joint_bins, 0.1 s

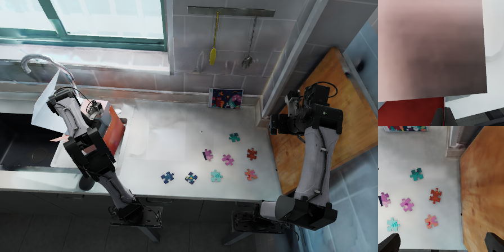R joints -14 77 98 -84 -6 -12, 275 -293 304, 46 1 -89, 0 -100 -2, 92. L joints 39 107 100 -84 11 48, 284 443 158, 8 -15 -99, -17 -98 14, 3. Camera -171 42 967, 54 1 -84, 5 -100 2

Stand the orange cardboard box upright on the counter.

128 128 128 128 128 128 255 128 128 129 128 128 128 3
